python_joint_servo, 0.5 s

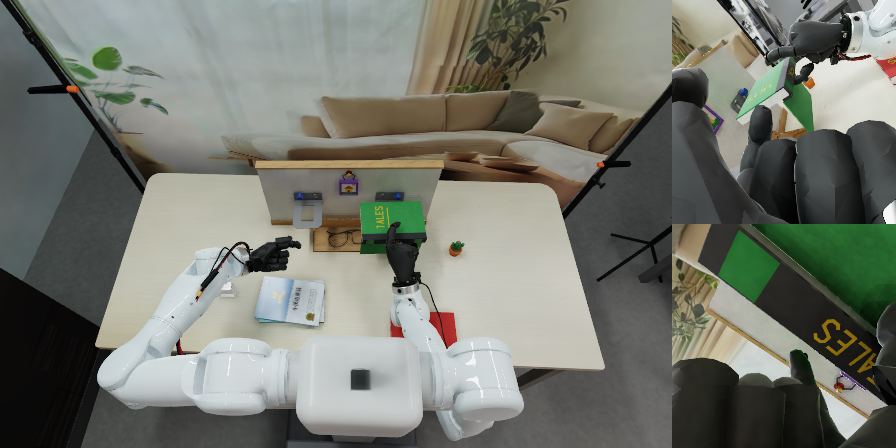R joints -97 -82 72 -79 -112 36 -45, 489 -145 179, 93 14 -33, -34 9 -93, 61, tips -24 -115 201, -20 -188 197, -20 -127 109, -5 -129 101, 11 -124 92. L joints 85 -27 -65 -101 -85 34 -20, 411 168 259, 36 -83 43, 2 -46 -89, 37, tips -29 113 191, -29 158 187, -34 122 110, -15 126 104, -3 128 97. Camera -146 24 1277, 52 2 -85, 1 -100 -2
right.servo_j([-1.691, -1.432, 1.264, -1.387, -1.956, 0.628, -0.785])
right.gripper.move(0.061)
right.move_thumb(-0.024, -0.115, 0.201)
right.move_index(-0.020, -0.188, 0.197)
right.move_middle(-0.020, -0.127, 0.109)
right.move_ring(-0.005, -0.129, 0.101)
right.move_little(0.011, -0.124, 0.092)
left.servo_j([1.489, -0.465, -1.138, -1.764, -1.481, 0.596, -0.356])
left.gripper.move(0.037)
left.move_thumb(-0.029, 0.113, 0.191)
left.move_index(-0.029, 0.158, 0.187)
left.move_middle(-0.034, 0.122, 0.110)
left.move_ring(-0.015, 0.126, 0.104)
left.move_little(-0.003, 0.128, 0.097)

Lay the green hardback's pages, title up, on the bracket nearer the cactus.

right.servo_j([-1.820, -1.394, 1.270, -1.517, -1.928, 0.623, -0.801])
right.gripper.move(0.065)
left.servo_j([1.431, -0.480, -1.140, -1.796, -1.674, 0.807, -0.117])
left.gripper.move(0.040)
left.move_index(-0.028, 0.157, 0.186)
